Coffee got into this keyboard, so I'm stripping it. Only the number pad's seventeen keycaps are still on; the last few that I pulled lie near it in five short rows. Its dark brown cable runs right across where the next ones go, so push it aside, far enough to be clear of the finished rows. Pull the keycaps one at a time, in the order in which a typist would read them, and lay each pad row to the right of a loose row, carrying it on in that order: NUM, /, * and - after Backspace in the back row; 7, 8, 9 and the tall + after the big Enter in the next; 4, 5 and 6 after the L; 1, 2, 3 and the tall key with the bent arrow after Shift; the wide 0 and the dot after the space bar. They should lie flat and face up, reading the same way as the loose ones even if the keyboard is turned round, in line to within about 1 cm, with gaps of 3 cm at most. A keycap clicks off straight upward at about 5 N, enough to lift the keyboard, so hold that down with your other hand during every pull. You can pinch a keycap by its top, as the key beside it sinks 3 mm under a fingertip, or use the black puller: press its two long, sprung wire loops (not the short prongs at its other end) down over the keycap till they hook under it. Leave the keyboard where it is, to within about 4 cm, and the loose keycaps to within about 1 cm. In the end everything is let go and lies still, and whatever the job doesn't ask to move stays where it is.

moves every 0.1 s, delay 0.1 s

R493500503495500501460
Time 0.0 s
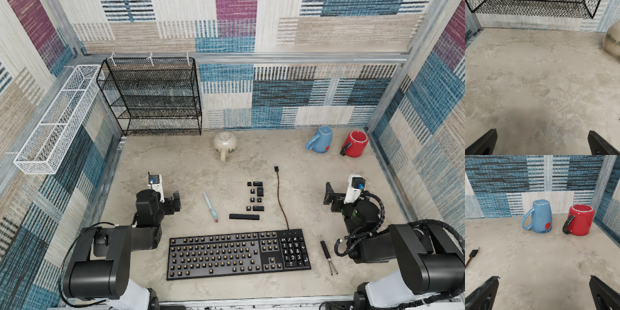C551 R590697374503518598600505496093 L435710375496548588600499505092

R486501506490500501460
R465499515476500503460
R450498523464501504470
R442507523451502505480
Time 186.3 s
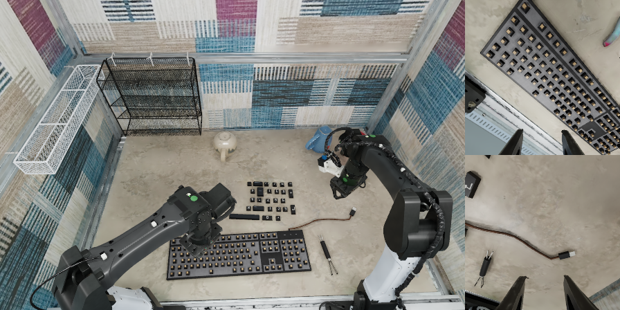C551 R588699364501600498581501558040 L477692317500600499567501574039

done
